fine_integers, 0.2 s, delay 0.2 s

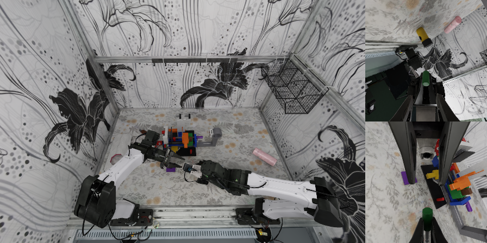R 182 3 179, 59 55 -59, 81 -33 49, 12. L 199 69 193, -16 -92 -37, 80 -34 50, 31. Camera -129 58 895, 64 0 -77, -1 -100 -1
18194,328,17939,-21097,-17861,-13931,1192,19873,6892,19334,18571,8214,-7677,3056

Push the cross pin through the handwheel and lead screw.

18194,329,17940,-21095,-17858,-13935,0,19739,6850,19624,18508,8190,-7843,3103
